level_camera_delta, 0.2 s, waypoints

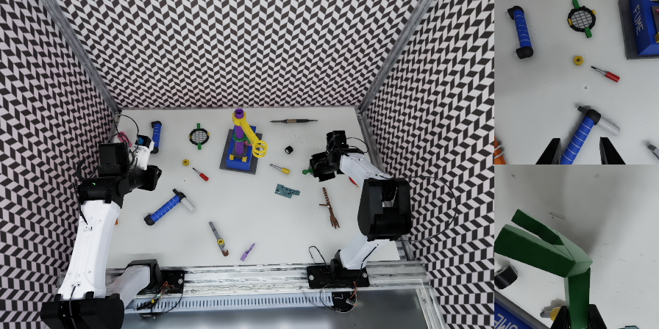R 274 892 482, -23 92 31, 28 37 -89, 16. L -277 714 375, 15 79 60, 98 -3 -21, 34. Camera 943, 2 87 49, 100 -2 0

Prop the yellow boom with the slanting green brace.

R430460460499477533484 L545505500528536495499
